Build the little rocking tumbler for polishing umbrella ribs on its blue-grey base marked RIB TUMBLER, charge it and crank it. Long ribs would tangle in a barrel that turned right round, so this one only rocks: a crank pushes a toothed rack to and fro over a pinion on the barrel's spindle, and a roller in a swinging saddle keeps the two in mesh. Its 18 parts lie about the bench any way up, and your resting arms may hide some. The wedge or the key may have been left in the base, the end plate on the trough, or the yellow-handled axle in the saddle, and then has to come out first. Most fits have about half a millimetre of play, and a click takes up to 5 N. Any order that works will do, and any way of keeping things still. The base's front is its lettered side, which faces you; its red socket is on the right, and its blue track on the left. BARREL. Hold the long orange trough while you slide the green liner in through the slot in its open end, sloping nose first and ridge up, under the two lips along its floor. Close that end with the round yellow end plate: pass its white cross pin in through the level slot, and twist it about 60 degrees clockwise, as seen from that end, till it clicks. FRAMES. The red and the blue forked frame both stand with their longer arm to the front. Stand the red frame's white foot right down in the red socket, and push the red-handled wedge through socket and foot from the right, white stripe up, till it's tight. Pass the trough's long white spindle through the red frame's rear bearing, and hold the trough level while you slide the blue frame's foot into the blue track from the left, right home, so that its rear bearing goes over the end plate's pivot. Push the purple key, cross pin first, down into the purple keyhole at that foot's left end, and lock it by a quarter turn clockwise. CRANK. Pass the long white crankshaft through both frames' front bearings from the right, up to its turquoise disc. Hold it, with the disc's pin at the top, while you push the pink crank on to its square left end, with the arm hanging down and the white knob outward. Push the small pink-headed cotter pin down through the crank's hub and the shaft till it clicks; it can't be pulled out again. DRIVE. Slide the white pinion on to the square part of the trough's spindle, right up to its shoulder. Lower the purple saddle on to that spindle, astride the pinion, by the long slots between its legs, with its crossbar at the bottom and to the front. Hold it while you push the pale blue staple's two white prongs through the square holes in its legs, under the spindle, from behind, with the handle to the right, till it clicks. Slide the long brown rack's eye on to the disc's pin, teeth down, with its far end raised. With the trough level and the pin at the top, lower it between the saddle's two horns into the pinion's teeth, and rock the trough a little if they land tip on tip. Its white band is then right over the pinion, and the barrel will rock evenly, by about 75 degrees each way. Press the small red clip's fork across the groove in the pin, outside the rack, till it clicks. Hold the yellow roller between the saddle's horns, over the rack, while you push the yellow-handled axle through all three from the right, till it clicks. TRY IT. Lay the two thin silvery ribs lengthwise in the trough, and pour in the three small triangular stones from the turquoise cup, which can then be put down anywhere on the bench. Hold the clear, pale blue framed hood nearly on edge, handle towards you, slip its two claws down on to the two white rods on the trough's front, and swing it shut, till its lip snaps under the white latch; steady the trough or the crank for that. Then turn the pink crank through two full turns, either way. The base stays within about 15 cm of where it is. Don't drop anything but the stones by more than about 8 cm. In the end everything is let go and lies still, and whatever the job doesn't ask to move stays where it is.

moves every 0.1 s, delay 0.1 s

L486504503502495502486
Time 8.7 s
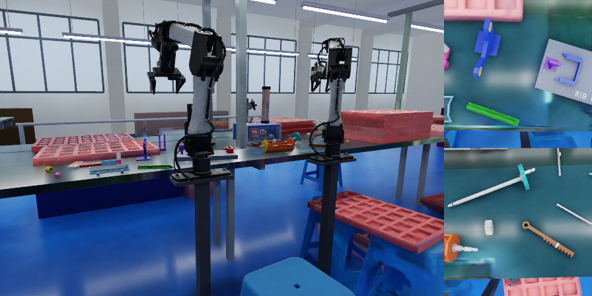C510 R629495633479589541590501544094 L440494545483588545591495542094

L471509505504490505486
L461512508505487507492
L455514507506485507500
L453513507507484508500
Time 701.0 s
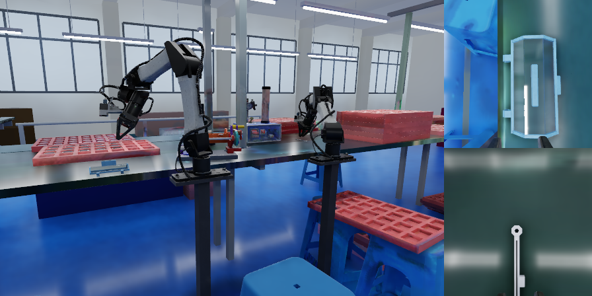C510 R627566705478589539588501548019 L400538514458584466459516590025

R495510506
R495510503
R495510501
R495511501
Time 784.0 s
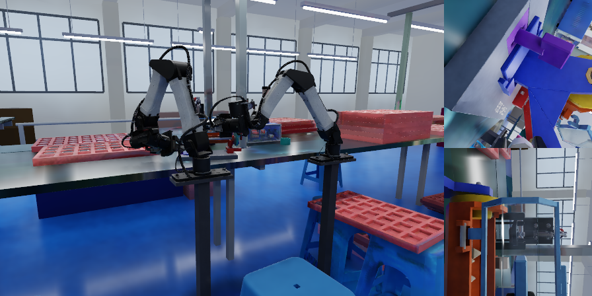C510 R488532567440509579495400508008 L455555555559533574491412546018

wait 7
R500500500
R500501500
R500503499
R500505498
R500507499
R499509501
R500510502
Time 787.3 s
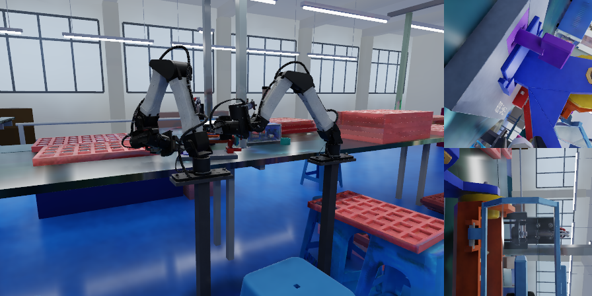C510 R488534567440509579495400508008 L455555555559533574491412547018

R500508500500499498493
R500511499499499497493
R501510500493498496493
R501509502488498495493
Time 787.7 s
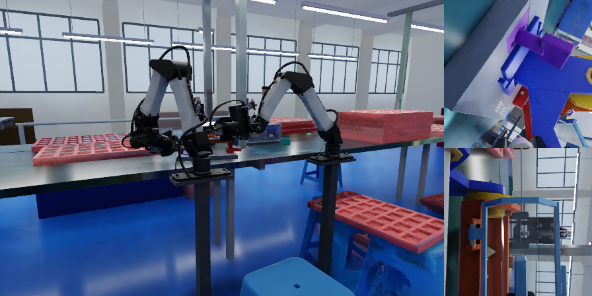C510 R488536567440510579495401509008 L455555555559533574491412547018

R501506503484498494493
R501500503481499494493
R501499502480499493493
R501499502480498494493
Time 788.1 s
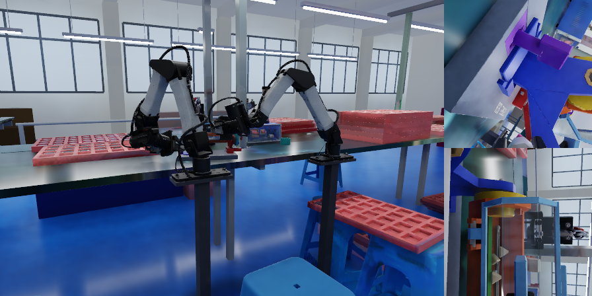C510 R488537569440522577492403522008 L455555556559533574491412546018

R501498502479498494493
R502498502479498494493
R502497502478498495493
R502497502478498495493
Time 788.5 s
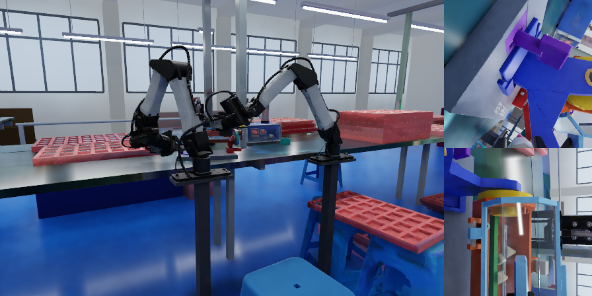C510 R488536571442536573489408537008 L455555556559533574491412546018

R502496502477498495493
R503496502476498496493
R503496501476498496493
R503496501476499496493
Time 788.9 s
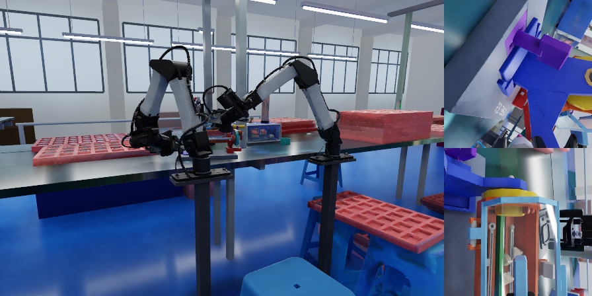C510 R487536573443549566486415551008 L455555556559533574491412546018

R503496501476499496493
R503496501476499497493
R502492504477499498493
R500489508479500500493
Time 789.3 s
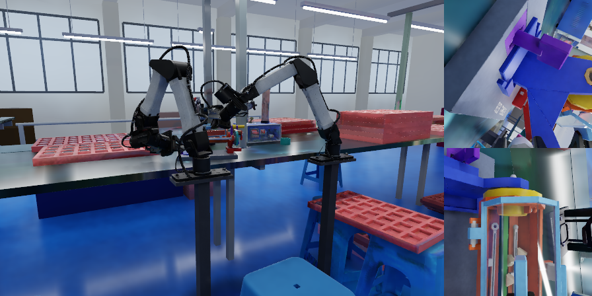C510 R487535575445560558484424563008 L455555556559533574491412546018

R501491506483500500493
R501492504487500501493
R501493502490500501493
R501494502492500501493
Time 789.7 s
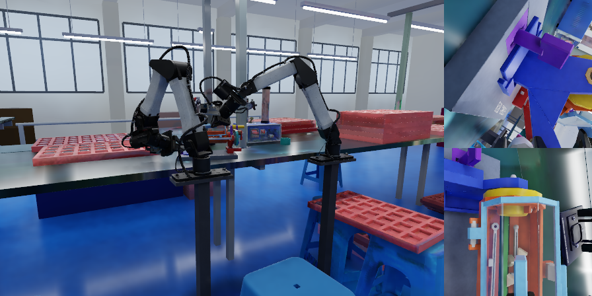C510 R486535576445565553484430569008 L455555556559533574491412546018

R501494502492500501493
R501494502492500501493
R501494502492500501493
R501494501493500501493
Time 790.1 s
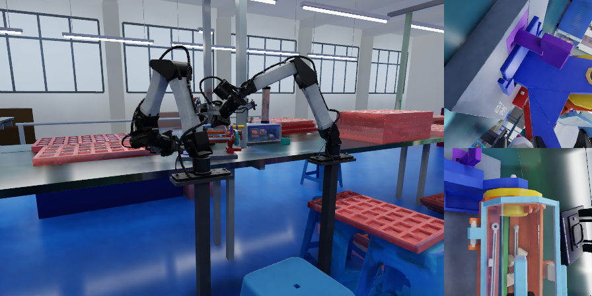C510 R486535576446565552484430570008 L455555556559533574491412546018

R501494501493500502493
R501494501493500502493
R501495499497500503493
R500497497502500504493
R500497497504500505493
R500500497501499503493
R501500498497499502493
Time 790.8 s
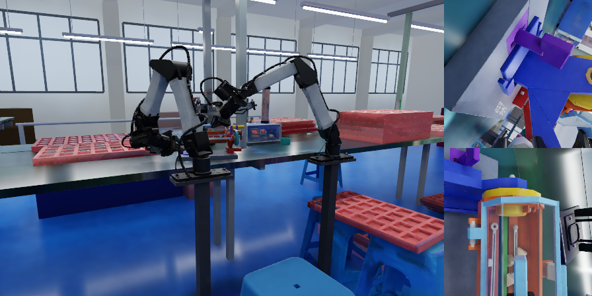C510 R487535575445562556485427567008 L455555556559533574491412546018

R501500498495499501493
R501500498495499501493
R501500498495499501493
R501500498495499501493
R501500498495499501493
R501500498495499501493
R501500498495499501493
R501500498495499501493
R501499496503499502493 L500500499
R500498494511500504493 L500500498
R500500491513500504493 L500500497
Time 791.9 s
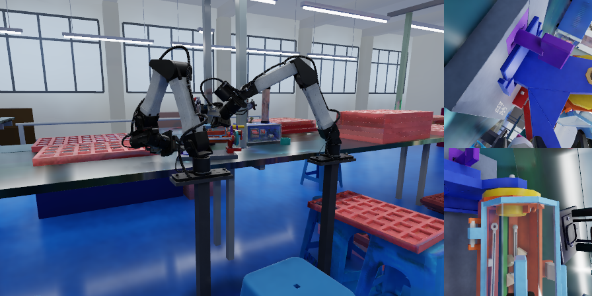C510 R487535575444559558486424564008 L455555556559533574491412546018

R501500493512500503493 L501500497
R501500495508500502493 L502500497
R501501494505499501493 L502500496
R502503493504498499493 L502500496
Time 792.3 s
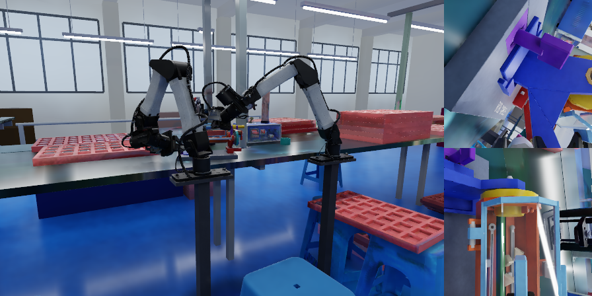C510 R487536573442552563488418556008 L455555555559533574491412546018

R502503493504498498493 L502500495
R502505493502498497493 L502500495
R502506493501498496493 L501500495
R502506493500498496493 L502500495
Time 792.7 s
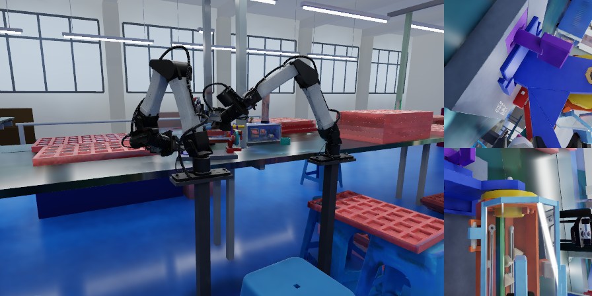C510 R487536573442550565488417554008 L455555555559533574492412546018

R502506493500498496493 L502500495
R502506493500498496493 L502500495
R502506494500498496493 L502500495
R502506494500498496493 L502500496
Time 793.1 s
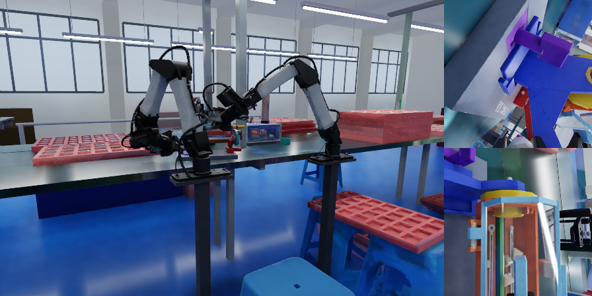C510 R487536573442550565489416554008 L455555555559533574492411546018

R502506494500498496493 L502500496
R502506494500498496493 L502500496
R502506494500498496493 L502500496
R502506495500498497493 L502500496
R502506495500498497493 L502500496
R502506495499498497493 L502500496
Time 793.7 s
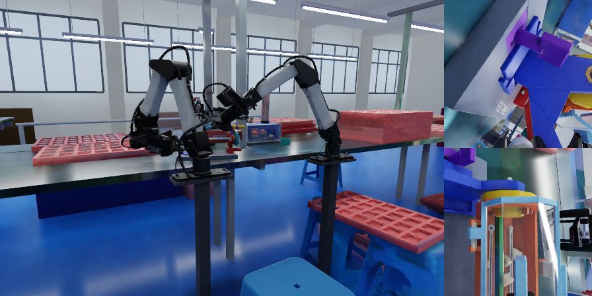C510 R487535573442549565488416553008 L455555555559533574492411545018

R502506496499498497493 L502500496
R502506496499498497493 L502500496
R503505498495499496493 L502500496
R504504500490499496493 L502500496
R502498505486500497493 L502500496
R499493510483500498493 L502500496
R500494508485500499493 L502500497
R501496506489500500493 L502500497
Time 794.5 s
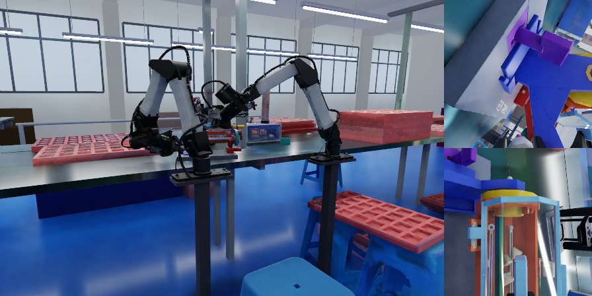C510 R487535574444557560486422561008 L455555555559533574492411545018

R502497504493500500493 L502500498
R501496504495500501493 L502500498
R501496504495500501493 L502500498
R501496504495500501493 L502500498
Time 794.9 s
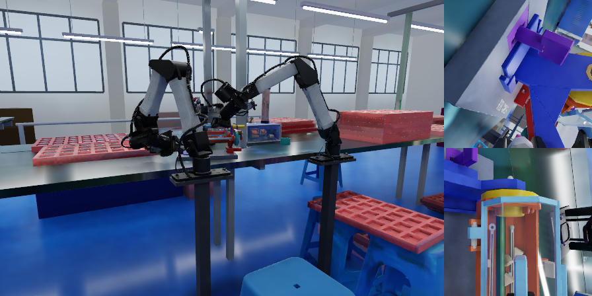C510 R487535574444558559486423563008 L455555555559533574492411545018

R501496503495500501493 L502500498
R501496503497500501493 L502500498
R501496502 L502500498
R501496502 L502500498
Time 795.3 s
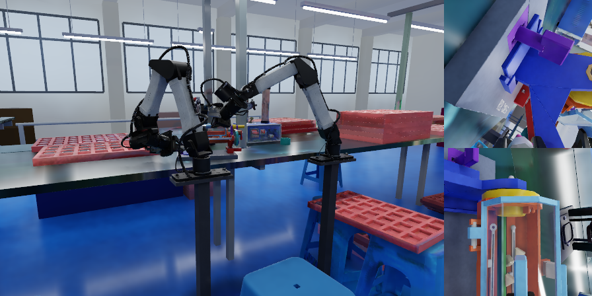C510 R487535574444560558486425564008 L455555555559533574492411545018

R501496502 L501500498
R502495503497500501493 L501500499
R504495503497500500493
R504494504497500501493 L501500500
R503493505497500501493 L502500500
R503493504
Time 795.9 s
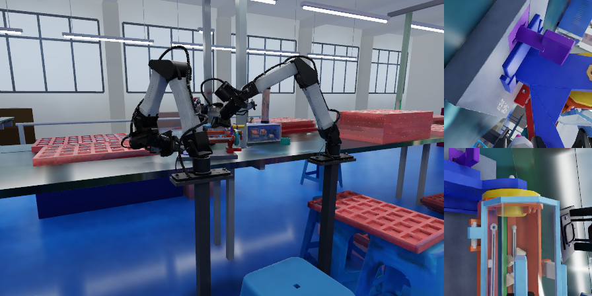C510 R487535575444561557486426565008 L455555555559533574492411546018

R503493504
R503493504
R503493504
R503493504
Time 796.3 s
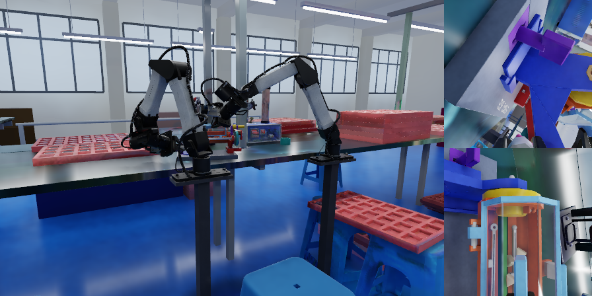C510 R487535575444561556486426566008 L455555555559533574492411546018

R503493503
R503493503
R502494502
R501494502
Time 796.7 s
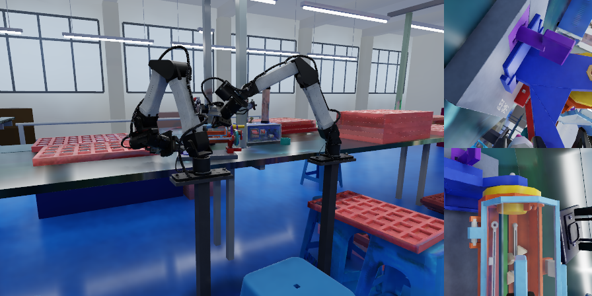C510 R488535575445563555485428568008 L455555554559533574492411546018

R500494502
R500495502
R500495502
R500496502
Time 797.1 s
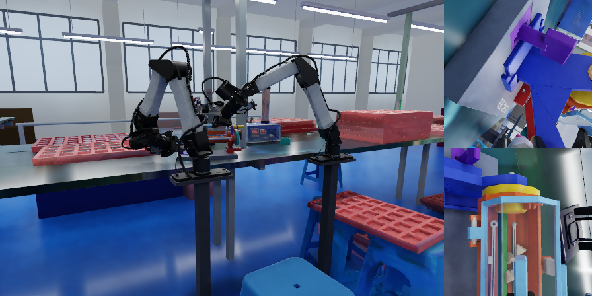C510 R488535575445563555485428568008 L455555554559533574491412546018

R500497502
R500497501
R500497502
R500498501
R499498501
R499498501
R499498501
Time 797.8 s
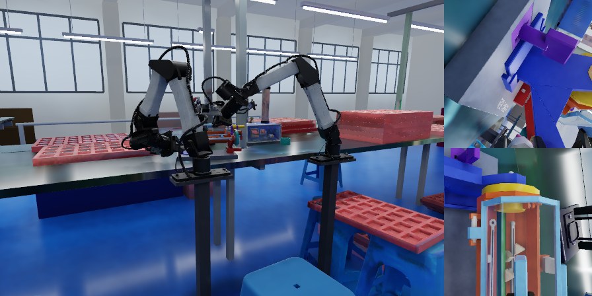C510 R488534575445563555485428568008 L455555554559533574490412547018

R499498501
R499498501
R498498501
R498498501
R498498501
R498499500499500501493
R497500500498500500493
R496499501
R495498501
R495498500
R495498499
R495498499
R495498499
R495499499
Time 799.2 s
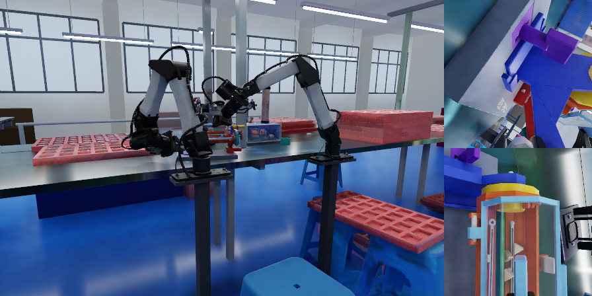C510 R488534575445563555485428567008 L455555554559533574490412547018

R495501499
R496503499 L498499501
R496504499 L498499501
R496504499 L498499501
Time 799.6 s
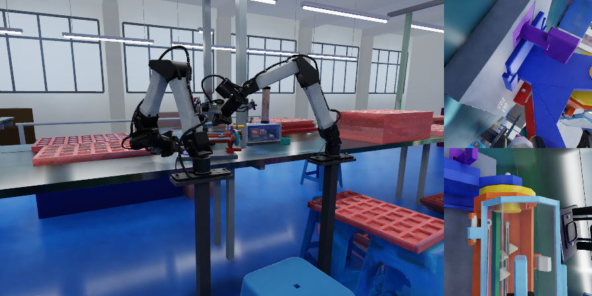C510 R488533575445563554484428568008 L455556554559533574490412547018

R497504499
R497503499
R498502499
R498501500
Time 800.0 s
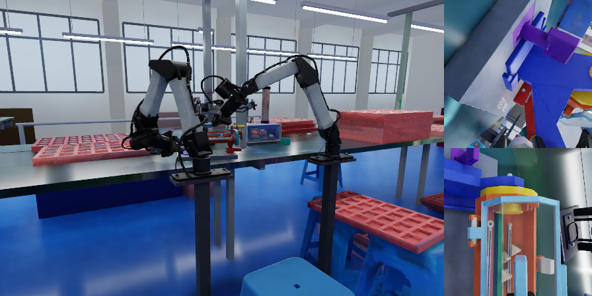C510 R488533575445564554484428568008 L455556554559533574490412547018

R498501500
R498501499
R498501499
hold
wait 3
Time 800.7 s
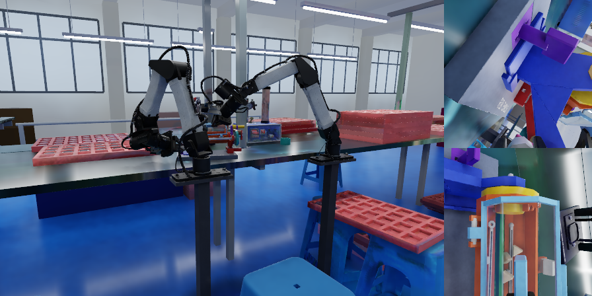C510 R487534575445564554484429568008 L455555554559533574491412547018

hold
hold
hold
R502500500497500500493
R502502500494500499493
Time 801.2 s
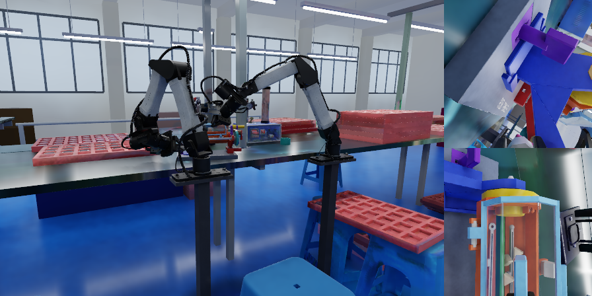C510 R487534575445564554485429569008 L455555554559533573491412547018

R502502500492500499493
R503501501492499498493
R504501501492499498493
R504500501492499498493
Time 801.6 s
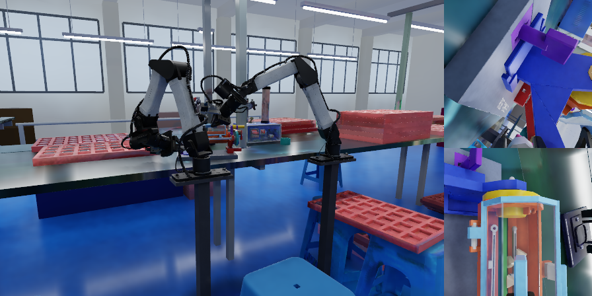C510 R487535576444567549485434573008 L455555554559533573491412547018

R504500500492499498493
R504500501492499498493
R504500501492499498493
R504500501491499497493
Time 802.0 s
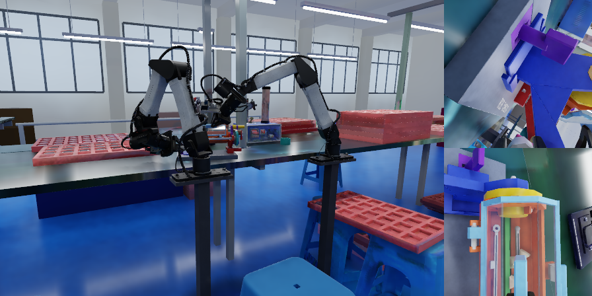C510 R487535576444570545484438577008 L455555554559533573491412547018

R504501500491500497493
R505502500491500496493
R505503500490500496493
R505504500489500496493
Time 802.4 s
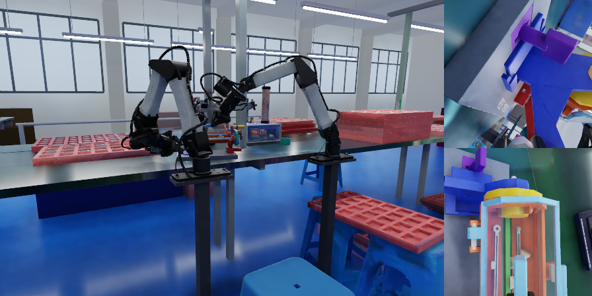C510 R486534577445574539484444581008 L455555554559533573491412547018

R504503502490500496493
R503503503491500496493
R502503503492501497493
R503503502495501497493
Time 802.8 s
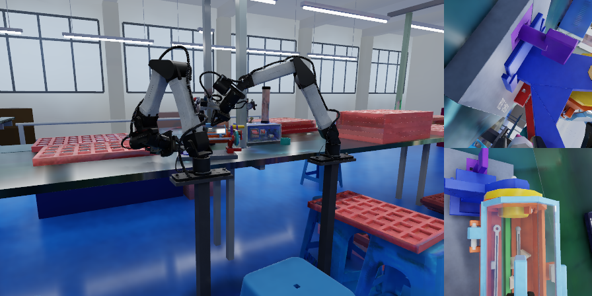C510 R486534578446577534483451585008 L455555554559533573491412547018

R503503501497500498493
R503503500498500498493
R503504500
R503504500
R503503500
R503503500
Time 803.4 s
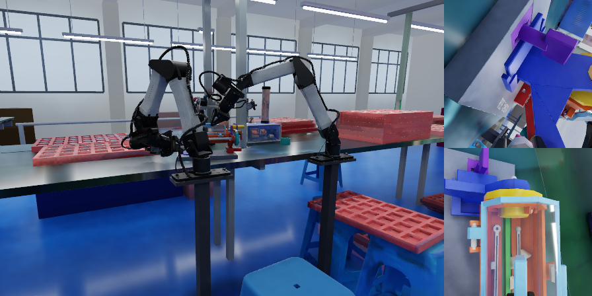C510 R486534578446578532483452586008 L455555554559533573491412547018

R503503500
R503503500
R503503500
R503504500
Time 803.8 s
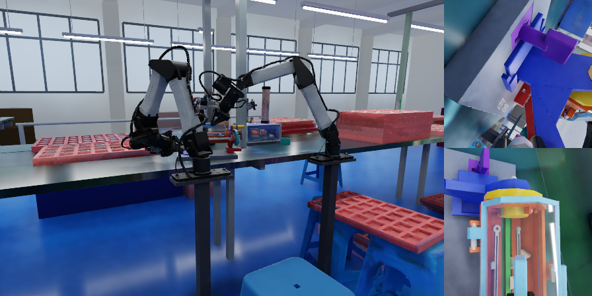C510 R486534579447578532483453587008 L455555554559533573491412547018

R503504500
R503504500
R503503500
R503503500
R503503500
R503503500
R503503500
R503503500
R503503500
R503503500
R502503500
R502503500
R502503500
R502503500
R501500501501500501493
R500497502503500502493
R503498501503500501493
R506500501503500501493
R507501501503500500493
R508501501
R508501501
R508502501
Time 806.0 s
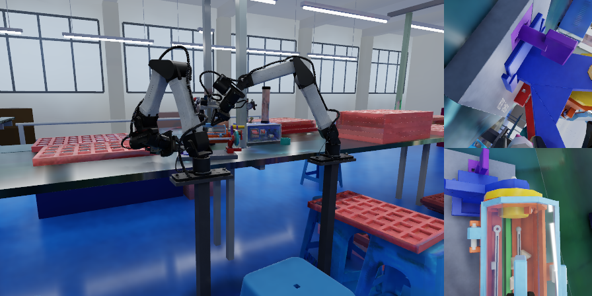C510 R486534578446578532483453587008 L455555554559533573491412547018

R508502501
R508502501
R508502501
R508502501
R508502501
R508502501
R504498500503501500493
R501494500504501502493
R501494499505501502493
R502494499505501502493
R502494499505501502493
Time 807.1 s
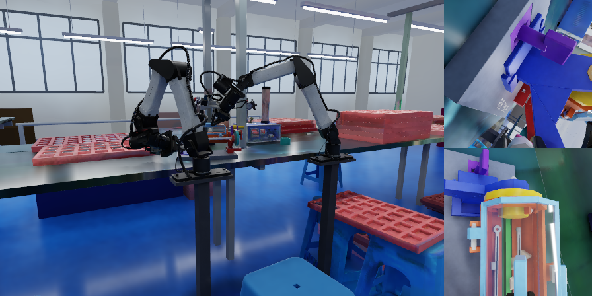C510 R486534578446578532483453586008 L455555554559533573491412547018

R502494499504501502493
R502494499504501502493
R502494499504500502493
R502494499504500502493
R502494499504500502493
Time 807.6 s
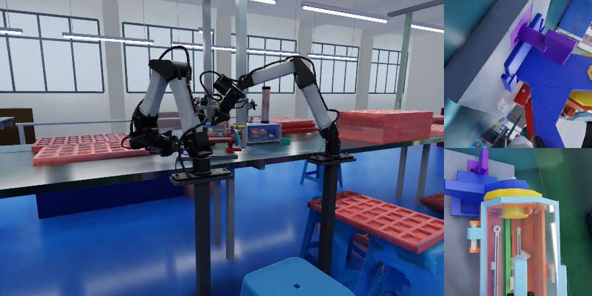C510 R486534578446577533484452586008 L455555554559533573491412547018

R502494500503501502493
R502493501
R502493501
R501494500
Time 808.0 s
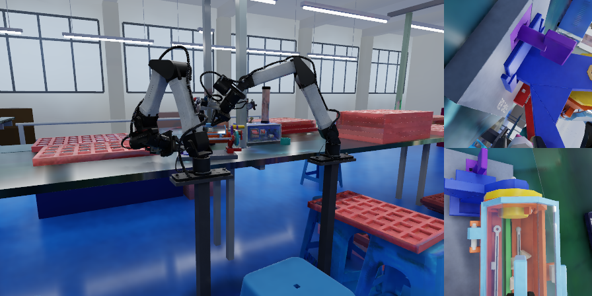C510 R486534578445576535484450585008 L455555554559533573491412547018

R501494501
R501494500
R501494501
R501494500
R500494500
R500495500
R501493498504500502493
R501491496507501502493
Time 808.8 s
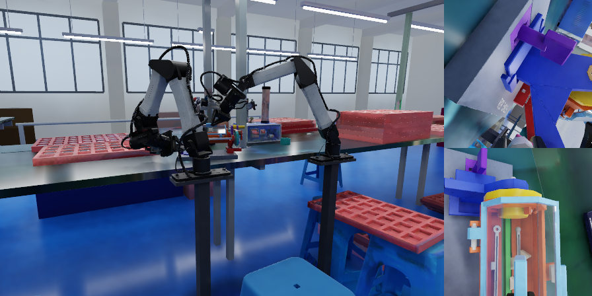C510 R487534578445576535484449585008 L455555554559533573491412547018

R501492496505500502493
R501493496
R498494496
R496494495
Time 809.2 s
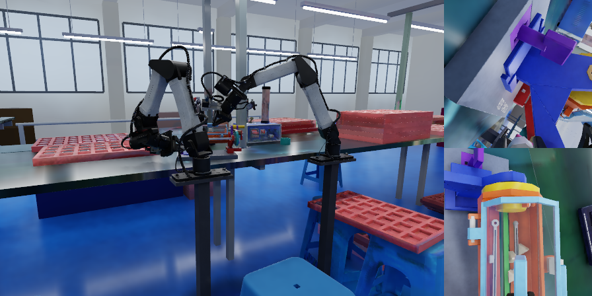C510 R488534578446575539485446583008 L455555554559533574491412547018

R495494496499498502493
R495495497499498502493
R495495497
R495495498
R495495498
R495495498
R495495498
R495495498
R495495498
R495494498
R495494499
R495495499
R495495499
R495495498
R496495499
R496495499
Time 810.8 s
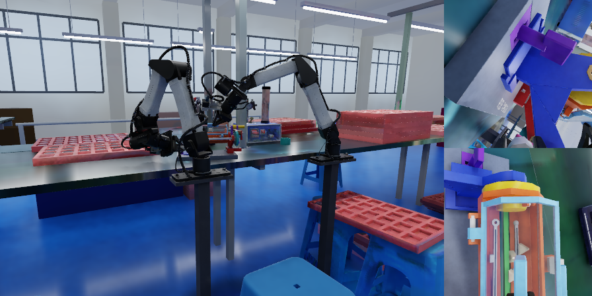C510 R488534578446575539485446583008 L455555554559533574491412547018

R496495499
R496495498
R496496499
R496497499
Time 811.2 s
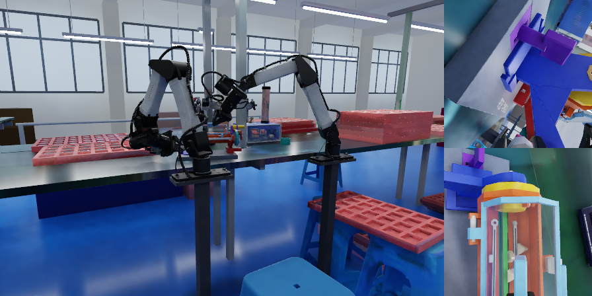C510 R488533578446575538484446583008 L455555554559533574491412547018

R497497499
R497498499
R497498499
R497498499
R497498499
R497498499
R497498499
R497498499
R497498499
R499500500498500499493
R500503500496501497493
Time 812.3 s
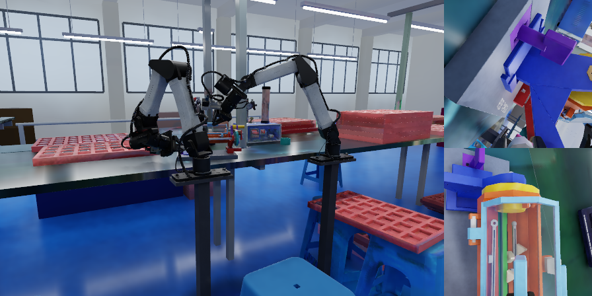C510 R488533578445575538484446583008 L455555554559533574491412547018

R500504501495501497493
R501509501494501496493
R501513500494501496493
R500513500496501496493
